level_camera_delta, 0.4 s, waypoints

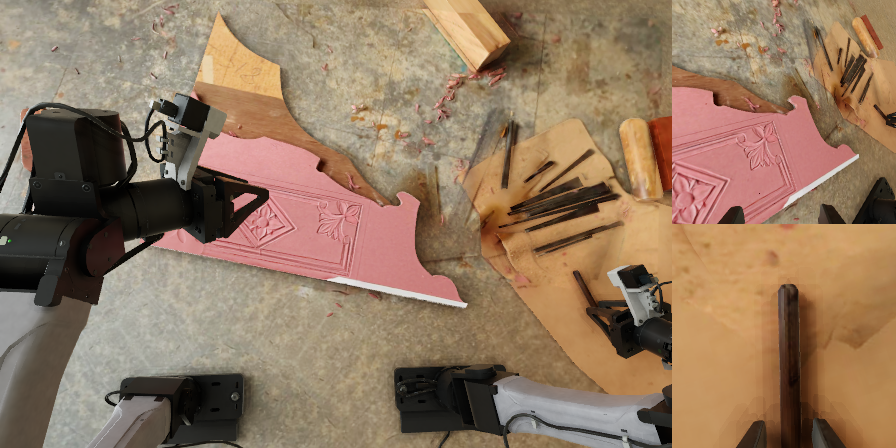R 537 682 -7, -17 91 39, 93 1 37, 26. L -81 462 143, 73 58 36, 68 -56 -47, 41. Camera 702, 6 97 21, 100 -6 0

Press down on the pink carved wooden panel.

R500460500500500500515 L500500500
